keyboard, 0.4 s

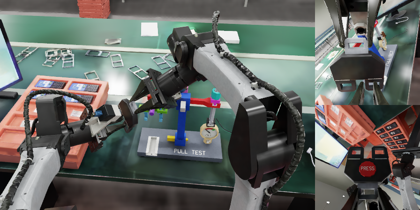R -54 450 533, -79 61 -4, 42 49 -77, 30. L -100 507 527, 80 24 54, 38 49 -78, 16. Camera 730, 0 64 76, 100 0 0

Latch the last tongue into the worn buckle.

R> d1 f1 w1 x30 L> r1 x2
